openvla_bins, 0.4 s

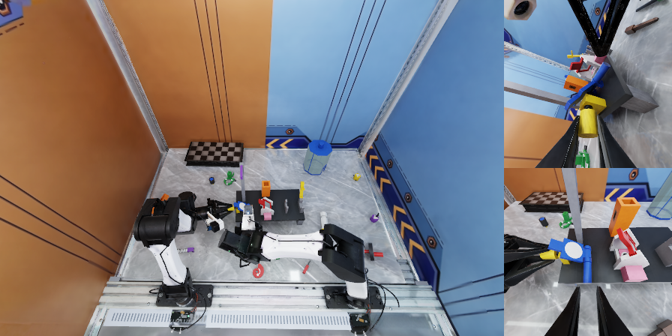R -13 220 850, -1 -31 95, 100 -2 0, 22. L -99 176 910, 96 -13 23, 2 90 44, 24. Camera 897, -1 -64 -77

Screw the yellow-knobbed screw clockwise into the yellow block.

128 128 128 128 128 128 57 126 128 129 162 126 127 99
